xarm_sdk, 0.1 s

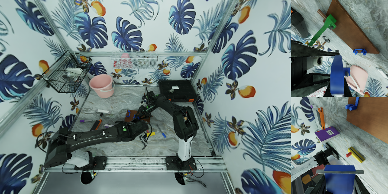R 288 -8 136, -31 77 -56, -5 -60 -80, 44. L 251 5 158, 77 -5 -63, -39 74 -54, 13. Camera -56 -61 808, 63 0 -78, 0 -100 0
right.set_servo_cartesian([288.1, -8.3, 136.1, -125.0, 13.2, 13.1])
right.set_gripper_position(403)
left.set_servo_cartesian([251.2, 5.3, 158.2, -139.3, 33.5, -126.6])
left.set_gripper_position(114)

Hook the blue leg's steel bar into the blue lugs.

right.set_servo_cartesian([288.0, -8.4, 136.1, -125.0, 13.2, 13.1])
right.set_gripper_position(529)
left.set_servo_cartesian([251.0, 5.4, 158.0, -139.3, 33.5, -126.7])
left.set_gripper_position(0)
